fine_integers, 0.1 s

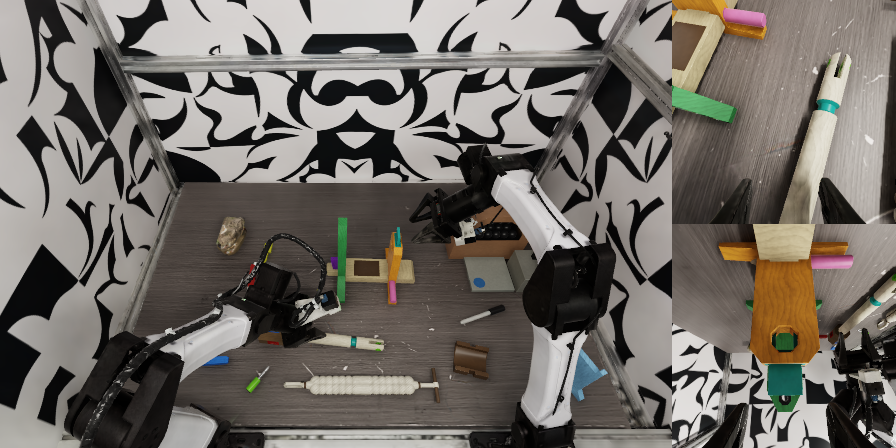R 411 -121 203, 1 71 -71, -100 3 1, 55. L 246 103 66, 23 -61 -76, -97 -24 -10, 47. Camera -126 59 882, 63 0 -78, 0 -100 0
41102,-12135,20322,-17289,17924,7252,5479,24598,10297,6581,20596,-16736,8467,4700

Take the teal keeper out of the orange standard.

41133,-12164,20340,-17288,17917,7243,5453,23813,10957,6552,18480,-17696,7570,4802
